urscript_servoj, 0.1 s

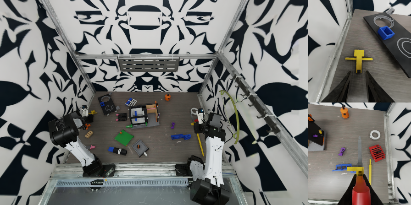R joints -22 51 52 -55 -16 -22, 236 -349 205, 62 3 -79, 8 -100 3, 15. L joints 33 112 52 16 20 18, 419 500 30, 75 8 -65, 10 -100 0, 36. Camera -129 -46 891, 63 -2 -77, -1 -100 1
servoj([-0.3875, 0.8971, 0.9063, -0.9617, -0.2710, -0.3880]) # right
rq_move(214) # right
servoj([0.5685, 1.9487, 0.9054, 0.2740, 0.3416, 0.3206]) # left
rq_move(154) # left

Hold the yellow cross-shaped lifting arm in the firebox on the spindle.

servoj([-0.3802, 0.8965, 0.9058, -0.9630, -0.2731, -0.3874]) # right
rq_move(255) # right
servoj([0.5459, 1.9821, 0.9359, 0.2974, 0.3066, 0.2972]) # left
